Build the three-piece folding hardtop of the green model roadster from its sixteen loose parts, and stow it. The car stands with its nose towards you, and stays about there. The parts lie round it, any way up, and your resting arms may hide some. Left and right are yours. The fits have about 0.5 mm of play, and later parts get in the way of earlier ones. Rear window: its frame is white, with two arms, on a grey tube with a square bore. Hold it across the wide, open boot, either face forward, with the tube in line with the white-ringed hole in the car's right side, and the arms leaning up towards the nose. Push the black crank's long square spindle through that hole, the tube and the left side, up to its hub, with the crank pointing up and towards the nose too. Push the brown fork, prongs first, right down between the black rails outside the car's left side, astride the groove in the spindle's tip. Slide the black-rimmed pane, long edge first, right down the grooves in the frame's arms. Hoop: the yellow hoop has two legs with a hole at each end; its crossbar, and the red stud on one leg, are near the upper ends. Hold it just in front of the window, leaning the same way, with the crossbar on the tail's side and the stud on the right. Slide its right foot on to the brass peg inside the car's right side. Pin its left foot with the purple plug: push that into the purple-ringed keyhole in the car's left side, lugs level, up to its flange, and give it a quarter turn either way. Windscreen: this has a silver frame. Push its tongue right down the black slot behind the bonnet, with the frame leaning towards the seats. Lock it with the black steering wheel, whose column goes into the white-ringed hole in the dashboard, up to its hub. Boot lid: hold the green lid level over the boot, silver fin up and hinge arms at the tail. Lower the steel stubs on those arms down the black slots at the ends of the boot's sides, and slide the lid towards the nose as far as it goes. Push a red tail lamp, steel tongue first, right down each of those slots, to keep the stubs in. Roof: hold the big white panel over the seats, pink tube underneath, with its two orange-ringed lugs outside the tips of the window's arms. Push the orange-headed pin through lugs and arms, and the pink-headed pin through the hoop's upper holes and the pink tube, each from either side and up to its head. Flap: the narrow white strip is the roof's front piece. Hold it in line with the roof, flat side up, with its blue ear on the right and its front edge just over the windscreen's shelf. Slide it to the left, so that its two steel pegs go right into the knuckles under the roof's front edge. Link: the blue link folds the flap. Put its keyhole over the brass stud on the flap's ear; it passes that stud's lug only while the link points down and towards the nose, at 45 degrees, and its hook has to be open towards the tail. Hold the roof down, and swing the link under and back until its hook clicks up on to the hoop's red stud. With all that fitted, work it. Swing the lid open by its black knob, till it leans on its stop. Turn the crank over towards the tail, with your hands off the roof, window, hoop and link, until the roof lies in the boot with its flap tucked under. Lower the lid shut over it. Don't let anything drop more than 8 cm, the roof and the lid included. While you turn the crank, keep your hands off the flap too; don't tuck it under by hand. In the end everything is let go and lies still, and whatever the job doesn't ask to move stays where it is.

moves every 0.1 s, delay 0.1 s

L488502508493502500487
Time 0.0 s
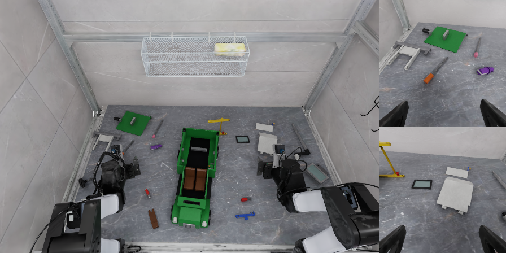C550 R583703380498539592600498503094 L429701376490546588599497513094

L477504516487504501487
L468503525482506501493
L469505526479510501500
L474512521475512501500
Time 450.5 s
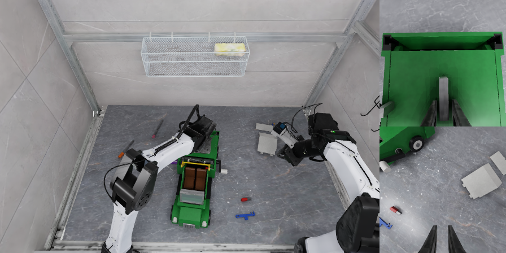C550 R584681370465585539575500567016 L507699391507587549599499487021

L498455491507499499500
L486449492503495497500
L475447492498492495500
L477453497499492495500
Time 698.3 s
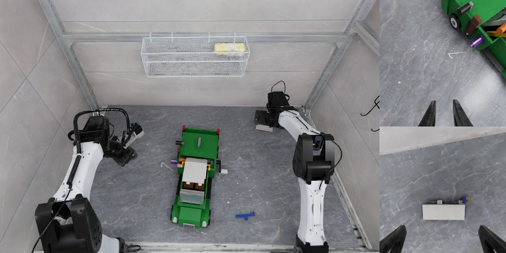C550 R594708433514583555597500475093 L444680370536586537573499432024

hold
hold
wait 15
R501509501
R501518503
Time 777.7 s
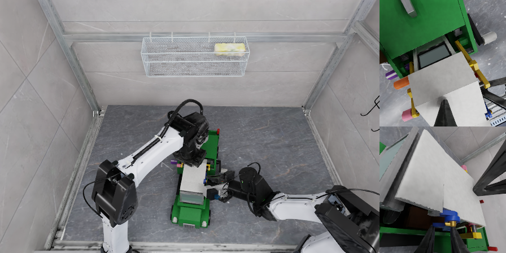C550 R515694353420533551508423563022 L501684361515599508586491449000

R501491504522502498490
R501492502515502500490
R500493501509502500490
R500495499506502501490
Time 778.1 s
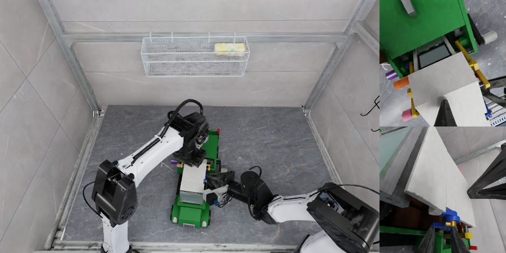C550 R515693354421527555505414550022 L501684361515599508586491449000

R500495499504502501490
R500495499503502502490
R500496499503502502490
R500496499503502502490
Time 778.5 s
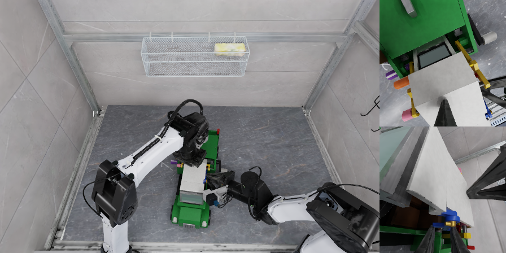C550 R515693354421527555505413549022 L501684361515599508586491449000

R500495499503502502490
R500496499502502502490
R500496499502502502490
R500496499503502502490
R500496499503502502490
R500496499503502502490
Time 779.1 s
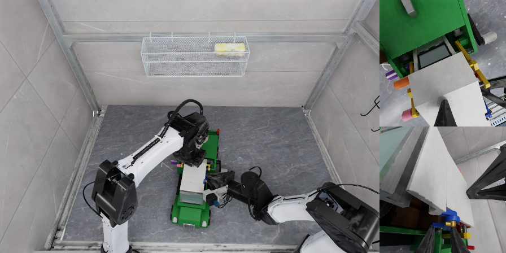C550 R515693354421527555505413549022 L501684361515599508586491449000

R500496498502502502490
R500496499502502502490
R500496499
R500496499
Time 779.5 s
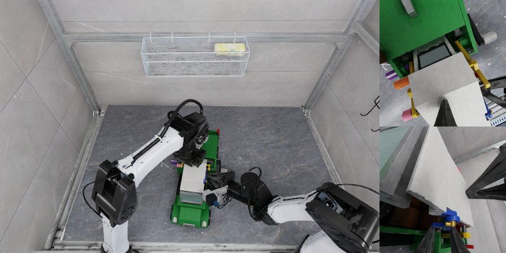C550 R515692354422526556505412548022 L501684361515599508586491449000

R500496499
R500496499
R500496498
R500496498
R500496499
R500496498
R500496498
R500496499502501501490 L500501500
R500496500503502501490 L500500500
R500496500503502501490
R500496500502502502490
R500496500
R500496499
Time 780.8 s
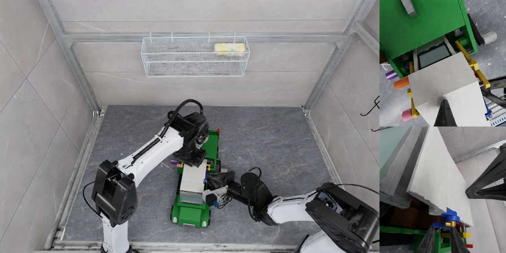C550 R515692354422526557505412547022 L501684361515599508586491449000

R500496499
R500496499
R500497499
R500496499
R500497500
R500497500
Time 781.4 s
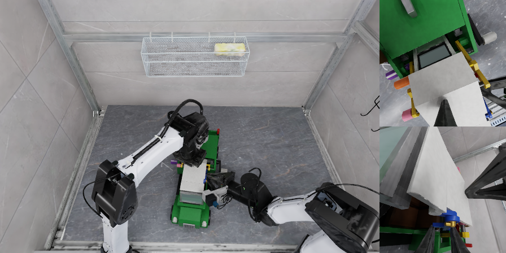C550 R515692354422525558506412547022 L501684361515599508586491449000

R500497499
R500497499
R500497499
R500497499
R500497499
R500497499
R500498500
hold
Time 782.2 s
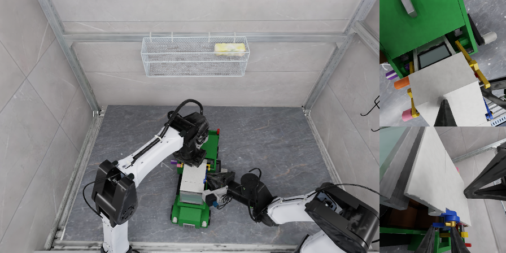C550 R515692354422524558507411546022 L501684361515599508586491449000

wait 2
R501502499499500499490
R502504499499500497490 L499501499
R501500500502500497490
R500496502505500498490
R500491503508500499490
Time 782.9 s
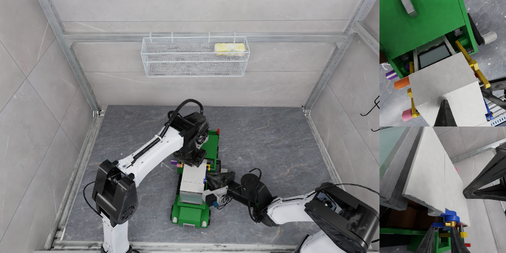C550 R515692354422524558507411545022 L501684361515599508586491449000

R500485505510501501490
R500480507512502502490
R500476509513503503490
R501471511515504505490
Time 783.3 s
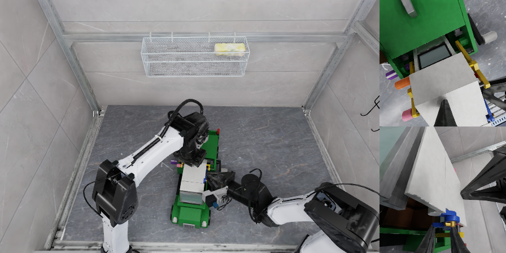C550 R515691355423522559506409541022 L501684361515599508586491449000

R502466513517505506490
R503463515517506507490
R504461517517507508490
R500461511515503509490 L499502499
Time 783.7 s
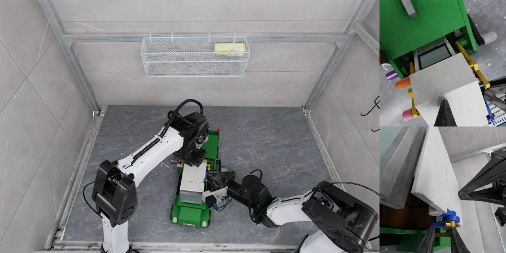C550 R515689355423518561505406535022 L501684361515598509586491449000

R495460504515500509490 L499502498
R498461508515502509490 L499502498
R502463512514505508490 L499502498
R501470509512503506490 L499502498
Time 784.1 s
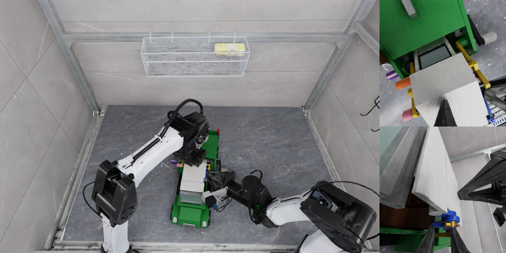C550 R515689355423518561505406533022 L501684361515598509586491449000

R500477507509502504490 L499502498
R499482505508501503490 L499502499
R499484504507501503490 L499502499
R499487503505501502490 L499501499
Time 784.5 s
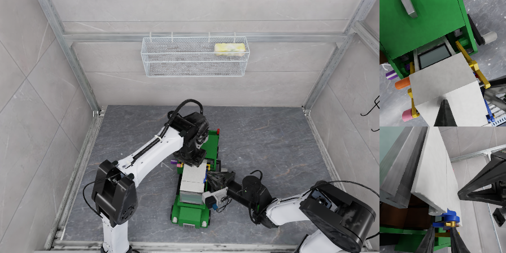C550 R515690355423518561504406533022 L501684361515598508586491449000

R500490503504500502490
R500492502503500501490
R500495501
R500498501502500500490
R500501500501500499490
hold
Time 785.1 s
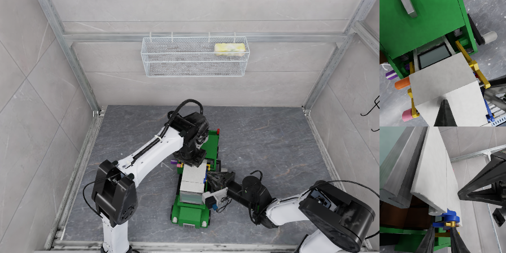C550 R515690355423517561504406532022 L501684361515598508586491449000

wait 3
R500501500501499499514 L499493500499500500532
R500501500500499499512 L498485501500500500532
R500501500500500499511 L497479502500500500521
L499474505
